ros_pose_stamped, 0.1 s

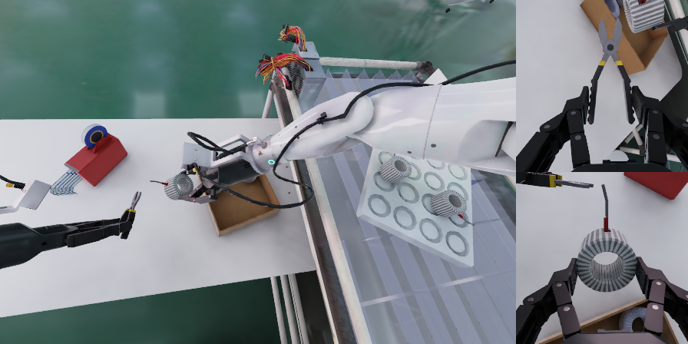R 399 82 165, 7 70 -71, 100 -2 8, 62. L 308 215 153, 32 -73 -60, -36 -68 64, 46. Camera 147 -4 717, 46 -18 -87, -9 -98 15
right_pose: {position: {x: 0.3994, y: 0.0822, z: 0.1646}, orientation: {x: -0.649, y: -0.660, z: -0.297, w: 0.237}}
right_gripper: {position: 0.0617}
left_pose: {position: {x: 0.3080, y: 0.2145, z: 0.1535}, orientation: {x: 0.889, y: -0.103, z: 0.225, w: 0.385}}
left_gripper: {position: 0.0462}

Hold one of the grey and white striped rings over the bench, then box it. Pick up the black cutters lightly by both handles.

right_pose: {position: {x: 0.3958, y: 0.1029, z: 0.1582}, orientation: {x: -0.655, y: -0.642, z: -0.306, w: 0.254}}
right_gripper: {position: 0.0445}
left_pose: {position: {x: 0.3078, y: 0.2146, z: 0.1534}, orientation: {x: 0.889, y: -0.103, z: 0.225, w: 0.385}}
left_gripper: {position: 0.0427}
